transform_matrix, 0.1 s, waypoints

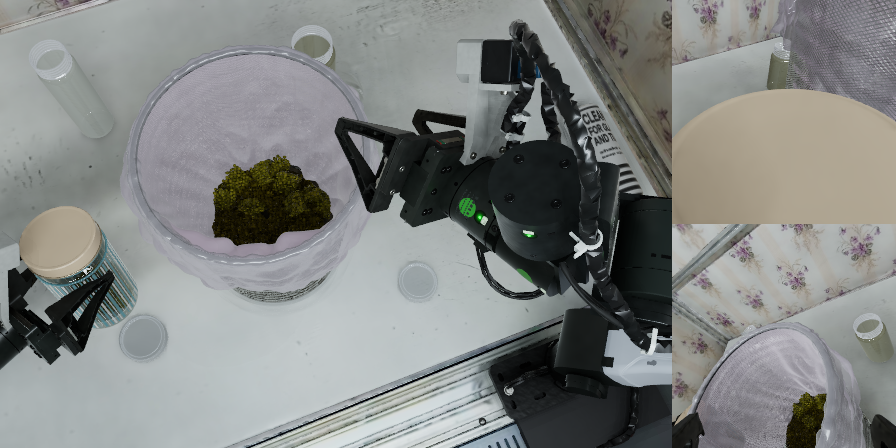R 238 -127 346, 89 34 -30, 12 -82 -57, 91. L 280 200 179, 51 -83 -24, -81 -56 20, 76. Camera 13 9 835, 31 -12 -94, -35 -94 0
right matrix: 0.435 0.117 0.893 0.238 -0.470 -0.816 0.336 -0.127 0.768 -0.565 -0.300 0.346; gripper: 0.091
left matrix: 0.298 -0.807 0.510 0.280 -0.089 -0.556 -0.827 0.200 0.950 0.201 -0.237 0.179; gripper: 0.076

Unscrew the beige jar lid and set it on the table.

right matrix: 0.447 0.240 0.862 0.186 -0.222 -0.903 0.367 -0.083 0.867 -0.355 -0.350 0.366; gripper: 0.092
left matrix: 0.195 -0.875 0.443 0.203 -0.107 -0.468 -0.877 0.179 0.975 0.123 -0.185 0.216; gripper: 0.036
